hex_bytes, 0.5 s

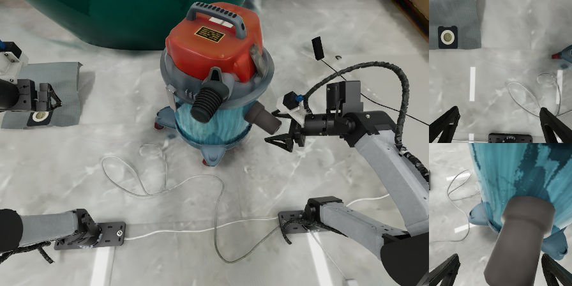R 189 500 335, -80 53 29, 33 -1 94, 93. L -423 418 334, -5 88 47, 100 1 9, 93. Camera 727, 3 87 48, 100 -4 0

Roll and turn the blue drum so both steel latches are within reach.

8DB52E947793836833000800800800800800800000
